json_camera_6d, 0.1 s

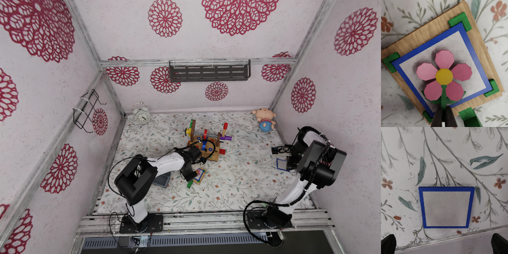R 561 198 911, 2 65 76, 28 -73 62, 96. L -1 275 896, 16 56 81, 52 65 -55, 4. Camera 891, -1 -64 -77
{"right": {"position": [0.561, 0.198, 0.911], "rotation": [-0.959, -0.204, 0.196, 0.282, -0.734, 0.617], "gripper": 0.096}, "left": {"position": [-0.001, 0.275, 0.896], "rotation": [0.837, -0.514, 0.190, 0.524, 0.648, -0.554], "gripper": 0.004}}

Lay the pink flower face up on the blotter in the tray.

{"right": {"position": [0.562, 0.198, 0.911], "rotation": [-0.959, -0.204, 0.196, 0.282, -0.735, 0.617], "gripper": 0.097}, "left": {"position": [-0.001, 0.275, 0.896], "rotation": [0.837, -0.514, 0.190, 0.524, 0.648, -0.554], "gripper": 0.017}}
